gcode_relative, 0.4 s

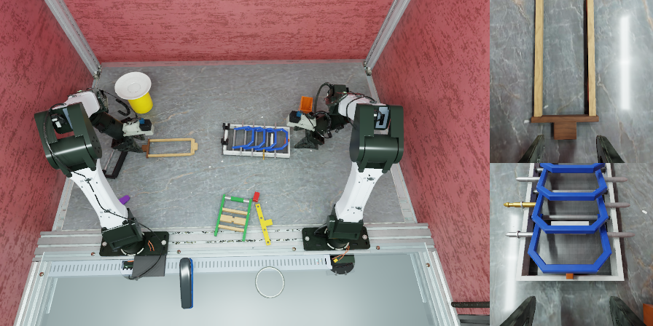R 346 -221 49, 7 64 -77, 100 -9 1, 71. L 336 326 43, -1 -48 -88, -100 -2 3, 47. Camera -195 -17 917, 46 -2 -89, -3 -100 0

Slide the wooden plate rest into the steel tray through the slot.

T1 G91 G1 X0.1 Y0.0 Z0.3 A0.0 B0.0 C0.0 S70.1
T2 G91 G1 X-0.4 Y-0.2 Z0.6 A-0.2 B0.0 C0.1 S46.5
